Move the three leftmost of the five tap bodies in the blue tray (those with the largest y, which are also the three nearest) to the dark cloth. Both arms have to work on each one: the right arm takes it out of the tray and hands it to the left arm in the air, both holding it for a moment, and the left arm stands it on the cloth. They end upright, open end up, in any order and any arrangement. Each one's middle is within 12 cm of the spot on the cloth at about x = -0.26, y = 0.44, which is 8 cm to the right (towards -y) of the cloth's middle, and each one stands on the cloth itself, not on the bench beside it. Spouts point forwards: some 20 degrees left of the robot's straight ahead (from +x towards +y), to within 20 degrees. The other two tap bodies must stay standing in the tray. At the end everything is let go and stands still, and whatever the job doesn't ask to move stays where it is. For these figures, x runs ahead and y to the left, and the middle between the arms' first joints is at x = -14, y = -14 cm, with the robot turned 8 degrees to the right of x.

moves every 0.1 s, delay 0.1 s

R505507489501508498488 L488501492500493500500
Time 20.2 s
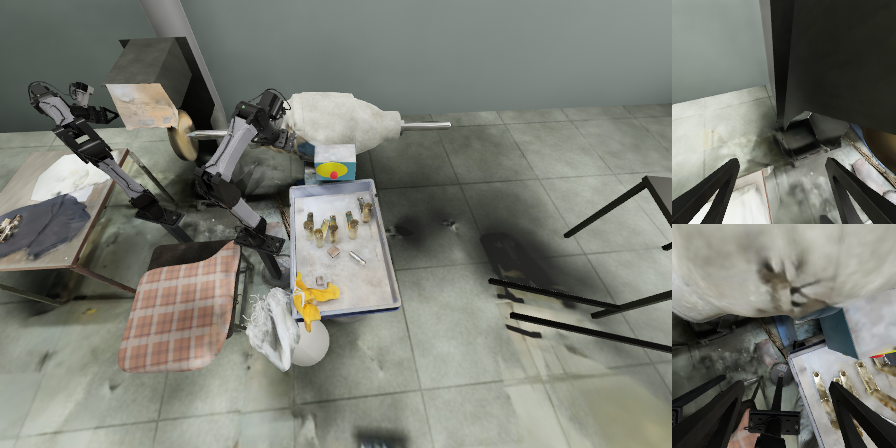C557 R446678456513588546596500474092 L249683511524558578596496474092

R510515479502516496488 L475501484501486500500
R514519469504522493493 L466501476502480500500
R520512466508527490500 L462494471503477502500
R524508467510530488500 L465488470504477504500
R527510469510531488500 L466486470505477505500
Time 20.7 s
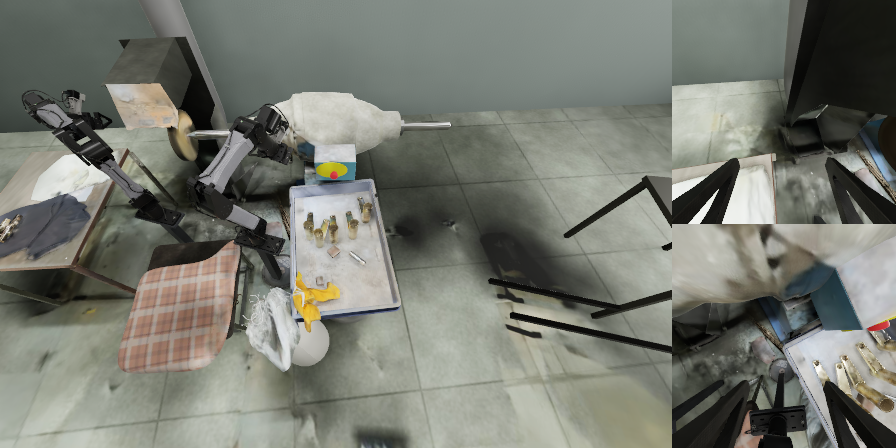C557 R447688446522588542591497458081 L239687504510559580599492493092

R528512470509531488500 L466490469504477504500
R528512469509532487500 L466491467504476504500
R528511469509532487500 L467491466503477504500
R528510467509532487500 L468490464503476505500
R528510466509533487500 L470489463503477505500
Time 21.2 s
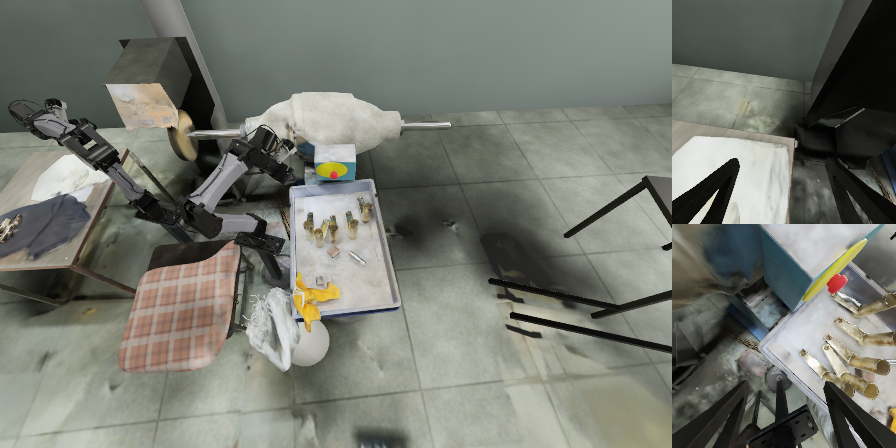C557 R453698433544583535571491430081 L227687491485557581597494522092

R527510465509532486500 L471490462503476505500
R526510465509532486500 L473490460503477505500
R527510464509532486500 L474490459503476506500
R527509464509532486500 L476489457503476506500
R526510464508532486500 L478489457502476506500
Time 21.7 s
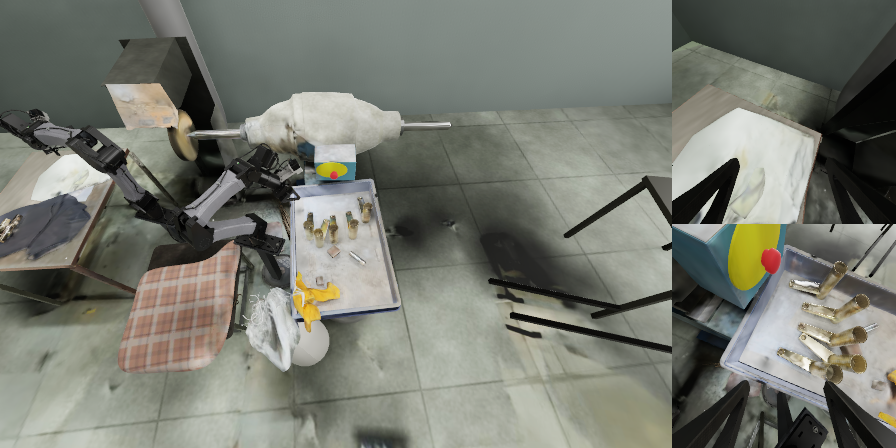C557 R460707419562576519541489410081 L217688475462557573587494550092

R525509464508532486500 L480488456502477506500
R524510463508532486500 L481489455502477507500
R519502473507524487500 L487490468501483506500
R517500475506521487500 L489489470501484506500
R516499478506520488500 L490488472501485506500
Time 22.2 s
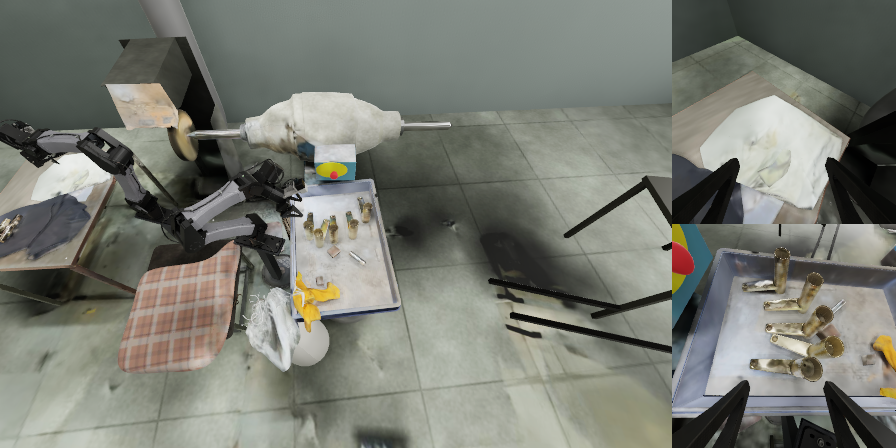C557 R466715407572569500509491401081 L211689460443556561571495571092

R516502475505521489500 L491489470501485506500
R513499482504516490500 L493488477501489506500
R512496484504514490500 L495488481501490506500
R511496485504512490500 L496488483500491506500
R510497484503513491500 L497489482500491506500
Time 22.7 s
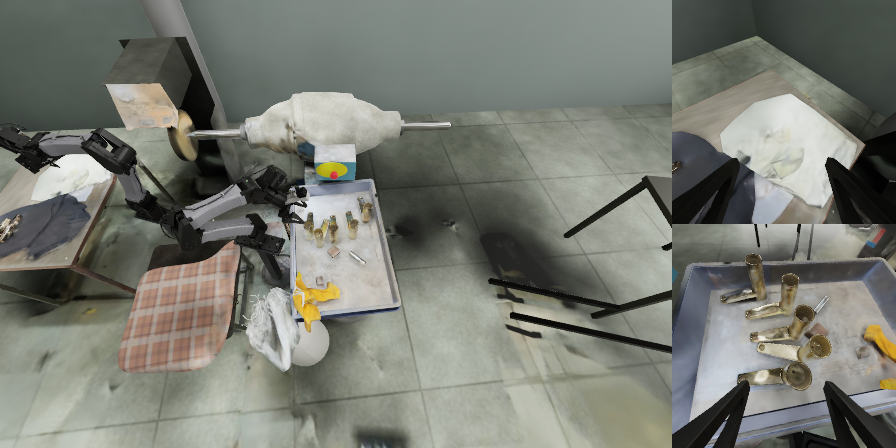C557 R469719401575565490492494401081 L209689452435555553561495579092

R509497485503511491500 L496488484500492506500
R508495488502510492500 L496488485500492506500
R508496487502510492500 L496489486500493506500
R508496488502510492500 L497489486500493506500
R507497486502511492500 L497488485500493506500
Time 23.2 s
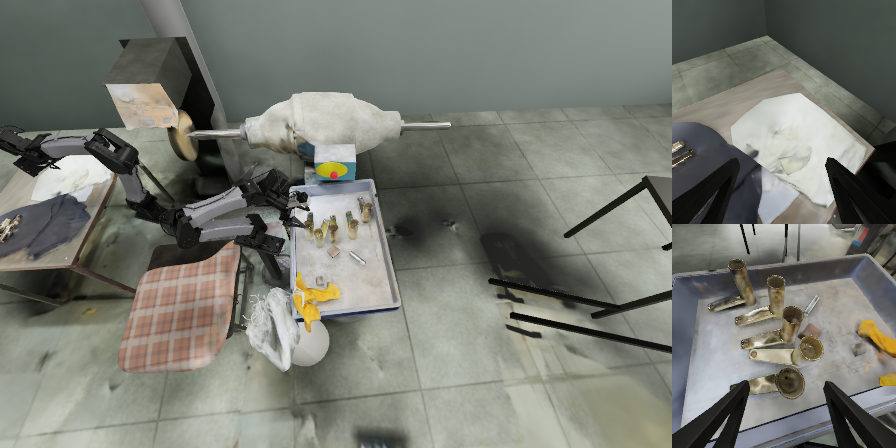C557 R471721398576563485483496401081 L208689448431555547555496584092

R506495489502509493500 L497487489500494506500
R505493491501507493500 L498487492500496506500
R505492493501506494500 L498488495500497506500
R504493493501505495500 L499488495500497506500
R504493493501505495500 L499488495500497506500
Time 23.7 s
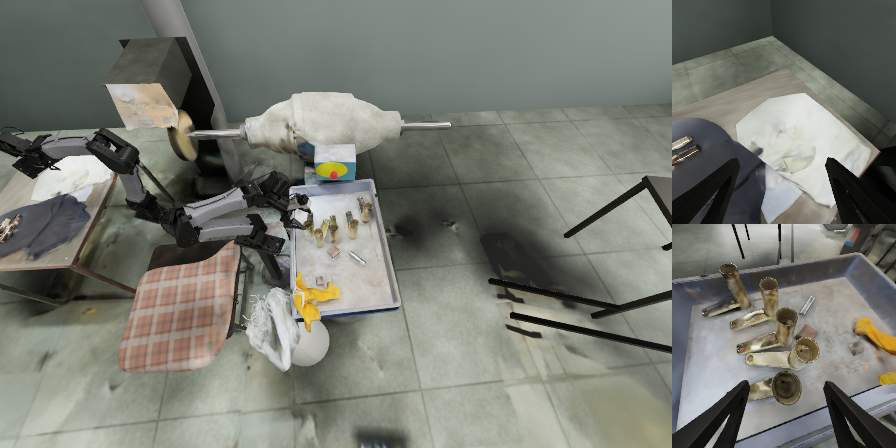C557 R471722396577562482479497402081 L207689446429555545552496585092

R503493494501505495500 L499487495500498506500
R503495495500504496500 L498488496500498505500
R502496497500503497500 L498493497500499503500
R501498498 L499497499
hold
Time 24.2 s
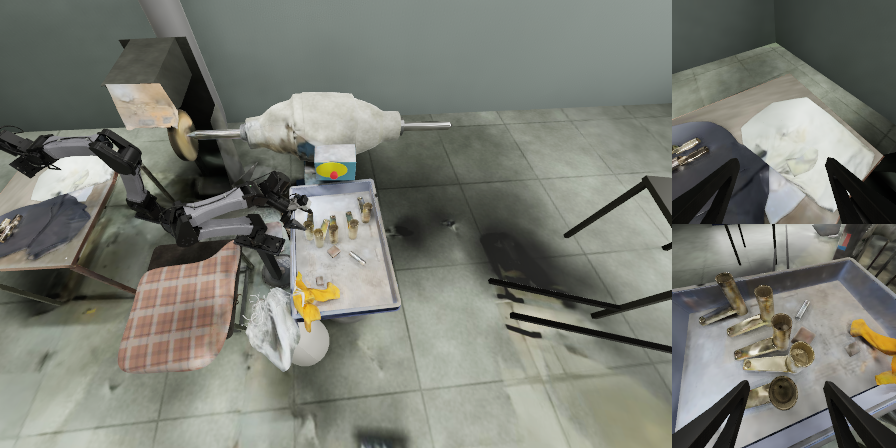C557 R472720395578559479475498403081 L207687444426551544550498586092

hold
hold
hold
R501508505501494499500 L499500486500493501500
R502516509502490498500 L499501471500487501500
R506527511503489497500 L500502459500481501500
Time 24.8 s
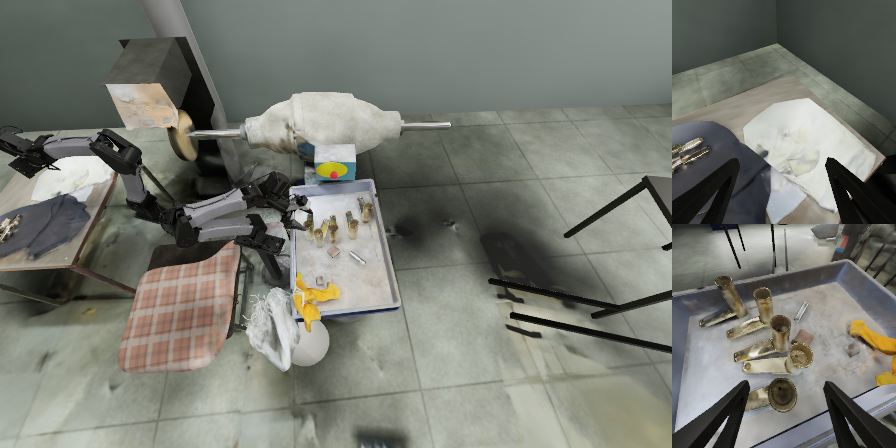C557 R472721394579557479475499403081 L207686442424551541547499588092

R512530514504490497500 L501503455500479501500
R510532511502492500460 L502505455500479501500
R506532508500494502460 L502505454500478501500
R504519507500494502460 L503506454501478501500
R502511505500495502460 L503505454501477501500
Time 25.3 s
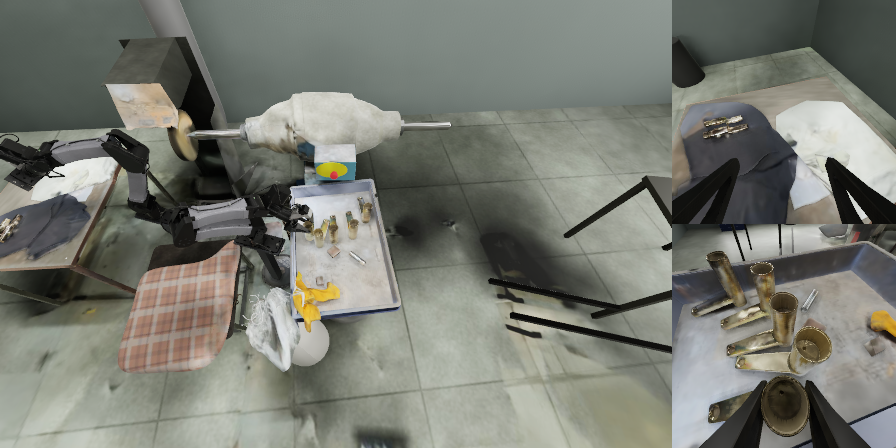C557 R474734395581556484479502402040 L208687424415549519522500598092

R501506505500496502462 L504505453500477501500
R500506505500496503462 L504504453500477501500
R500506505500496503462 L506504453500477501500
R500506505500496503490 L507504453500476502500
R505492507502497498490 L509504458500478502500
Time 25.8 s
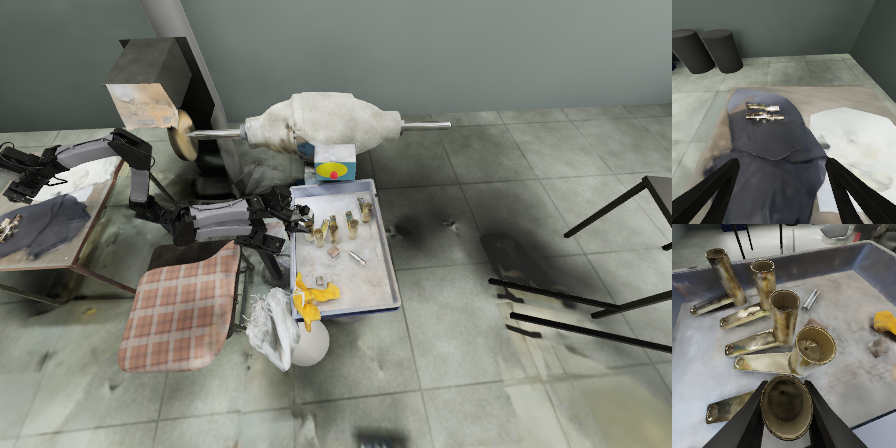C557 R474735395581556484480501402039 L210688406412548493492500600092

R510477508505499493490 L509503462499480502500
R513465508507500489490 L508502466499483502500
R514451509507500489490 L509502469499484501500
R515436509507500488490 L510502470499484501500
R516422508507501487490 L511502471499484501500
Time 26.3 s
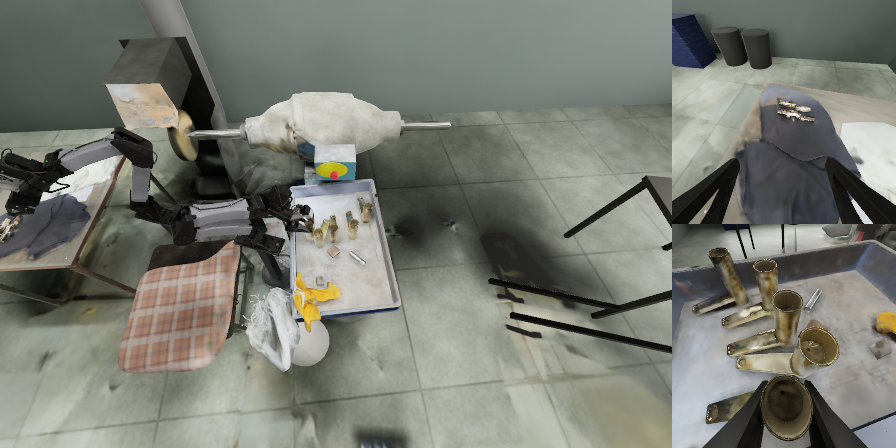C557 R474734395581557485481501402039 L214689392416546472469500595092

R515429506507502486490 L508502480499489501500
R512443504506502487490 L505502486500492501500
R505446505504498490490 L508502483500490501500
R500438507503494492490 L513503475499486501500
R501429510504492490490 L515503473499485501500
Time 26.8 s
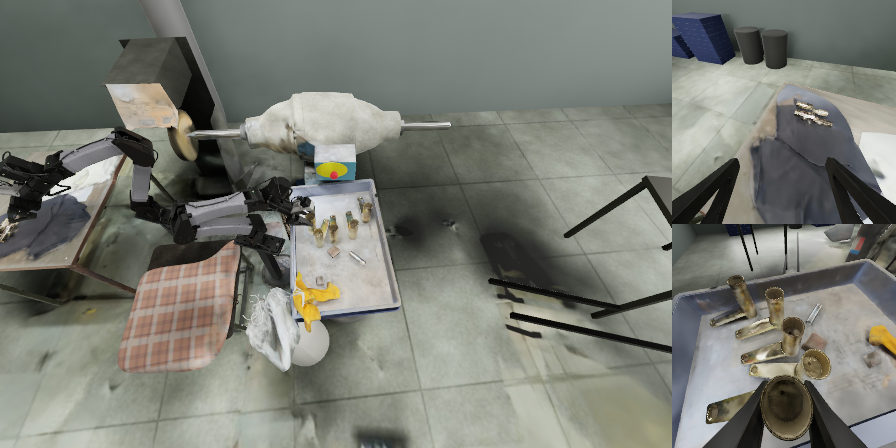C557 R476723397582557488483503401039 L217690385420545461456500590092

R497425516505486488490 L519504469499482501500
R490431520504481490490 L522503465499480501500
R484437523503476492490 L527504462498477501500
R482440524502473493490 L530504461498476501500
R481445526502471492490 L532504464498476502500
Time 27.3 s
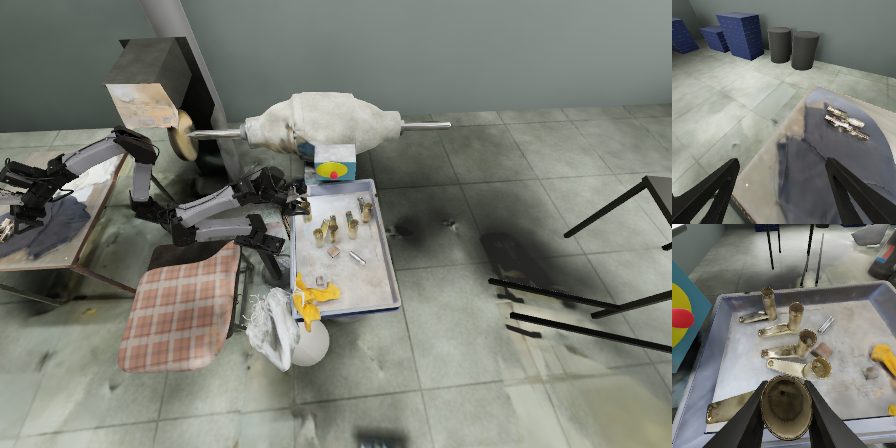C557 R473709403582557505503503400039 L225691372431545443436500577092

R480448526502470492490 L534502464498476502500
R479453528503469492490 L536502466498476502500
R478454529503469491490 L537502468498476501500
R477456531504468490490 L539503471498475501500
R476457532504467490490 L541504472498475501500
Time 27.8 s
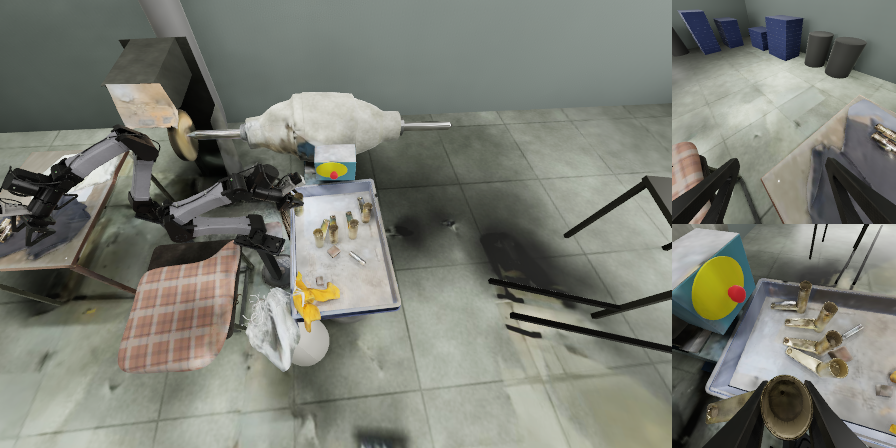C557 R465704409572563529535503406039 L238692359451542424416500554092

R476457532504467490490 L543504474498475501500
R475457533504466490490 L545504476497475500500
R474458534505465489490 L545503479497475500500
R474462534505465491490 L546503481497475500500
R471466534505466492490 L548503484498474500500
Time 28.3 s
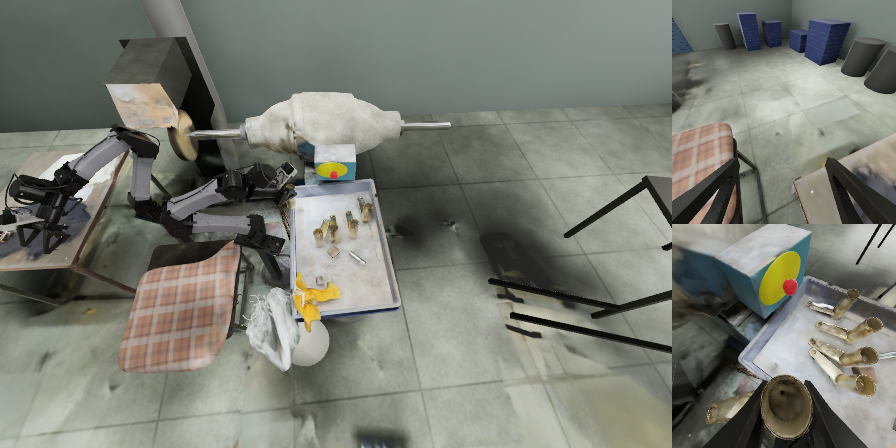C557 R457700418557564552565503424039 L254693350476540412404501527092

R468466535505465492490 L549503486498474500500
R463467536506465491490 L550504490498474500500
R458469537507465492490 L551506493498474499500
R455471535508466493490 L551507497499474499500
R453471532509468494490 L552506500499473498500
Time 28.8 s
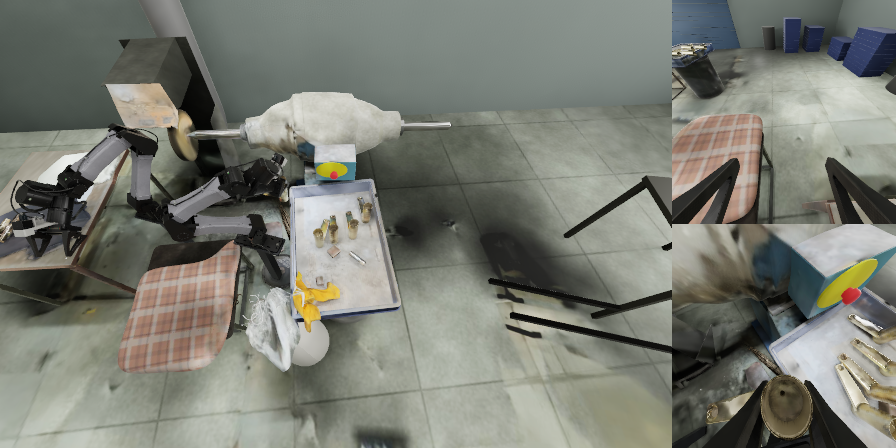C557 R446700428533565568589502454039 L272694344504538407400500495092

R452472527509469495490 L552506506499473498500
R451473524509470496490 L552508511501472498500
R451473519510471497490 L552510518502472497500
R450474516510472497490 L552511523504471497500
R450475511510473498490 L550512529505471496500
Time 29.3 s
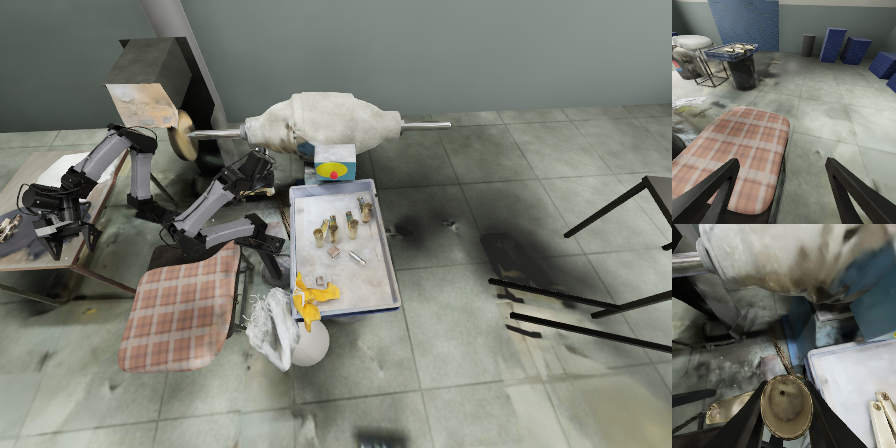C557 R429700437504565576600502493039 L290693345533534412407496464092

R449476508510473499490 L550511533505470496500
R452477504510475500490 L547509536505471496500
R453478501510475500490 L546505538505471496500
R453479497510475501490 L540501537504474496500
R453480494510476501490 L536498536503476495500
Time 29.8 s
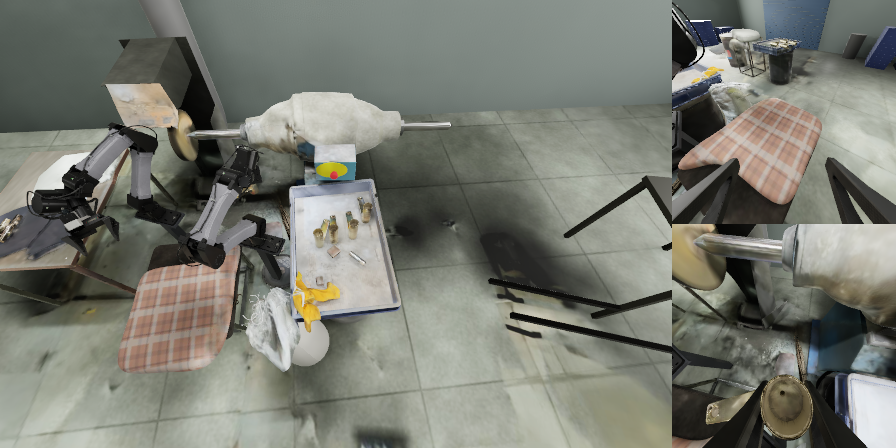C557 R409700438474565571595503531039 L305697355559536428423496436092

R454480490510476502490 L530499533504479495500
R456479489510476503490 L527499531505481494500
R459477487510477504490 L524498527505483494500
R459477484510476505490 L522497526505485493500
R459477480511476505490 L518498523506488493500
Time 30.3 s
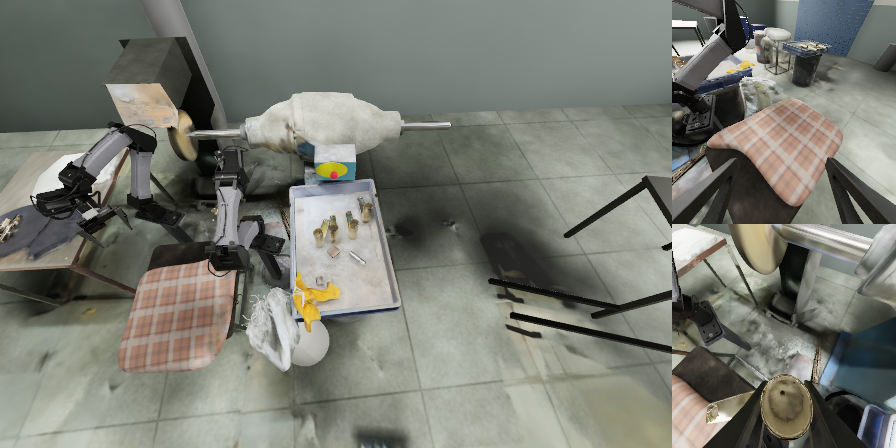C557 R392701431451566557578504563039 L313696363572537441439492421092

R460477478510476506490 L516497521507489493500
R462476477510478507490 L514495519506491493500
R464475477510480508490 L513495517507491492500
R465474477509481509490 L512495516507493492500
R466474477508483510490 L512494515507493491500
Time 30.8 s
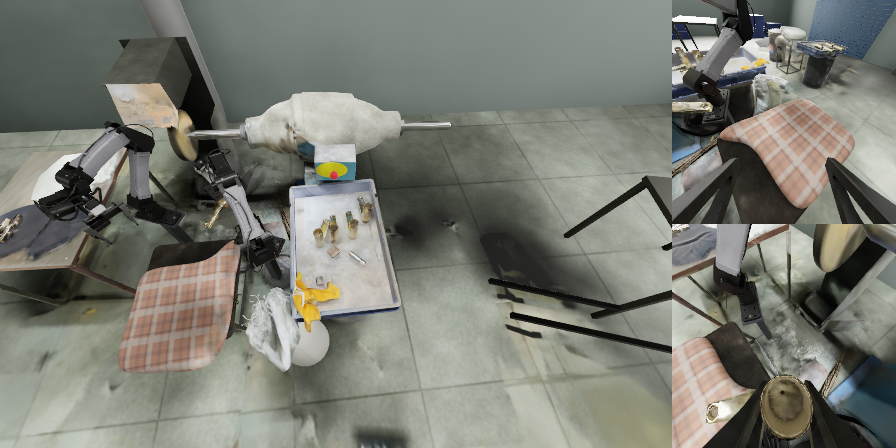C557 R377703418435568535550503586039 L316697368577538449448491415092

R466472478508484511490 L512493515507494492500
R464472477508484512490 L511492515507494491500
R463471477507484513490 L511492514507494491500
R461471478505485513490 L510493514507494491500
R459471478504485514490 L509493513507496491500
